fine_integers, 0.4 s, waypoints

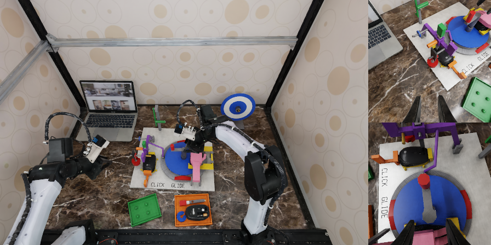R 353 -69 138, 10 58 -81, 98 -18 -1, 43. L 248 251 191, 55 -44 -71, -62 -78 0, 24. Camera -135 -54 879, 65 0 -76, -1 -100 0
35270,-6893,13791,-20494,-16974,-6551,4349,24847,25057,19054,25415,-8825,10487,2360

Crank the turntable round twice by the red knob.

33492,-4243,18121,-25330,-12263,-6685,4358,24840,25045,19055,25432,-8813,10472,2406
